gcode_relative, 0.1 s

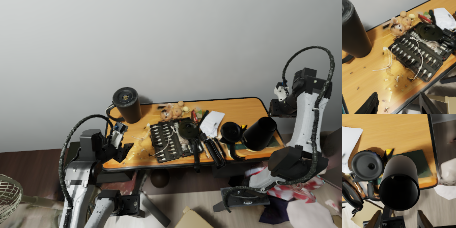R 277 -427 264, 21 -3 -98, -17 -99 0, 43. L 212 215 238, 63 -43 -65, -57 -82 -1, 52. Camera -103 29 923, 54 -1 -84, -7 -100 -3

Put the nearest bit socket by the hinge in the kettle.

T1 G91 G1 X0.0 Y0.0 Z0.0 A0.0 B0.0 C0.0 S42.2
T2 G91 G1 X0.0 Y0.0 Z0.0 A0.0 B0.0 C0.0 S52.3
